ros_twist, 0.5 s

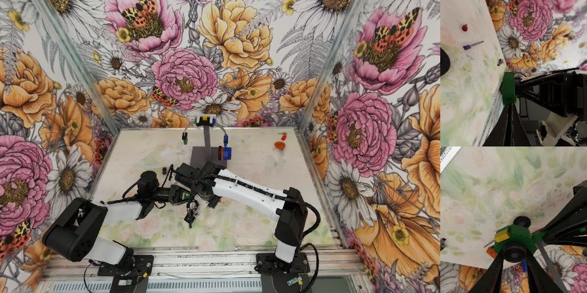R 200 -15 174, 27 1 -96, 54 82 16, 35. L 211 46 156, -5 -99 -10, -25 -9 96, 7. Camera -140 -58 887, 64 -1 -77, -1 -100 0

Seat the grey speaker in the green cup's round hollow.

right_twist: {linear: {x: -0.003, y: 0.000, z: 0.019}, angular: {x: 0.03, y: -0.01, z: -0.05}}
right_gripper: {position: 0.046}
left_twist: {linear: {x: -0.002, y: -0.002, z: 0.004}, angular: {x: -0.01, y: -0.02, z: -0.02}}
left_gripper: {position: 0.000}
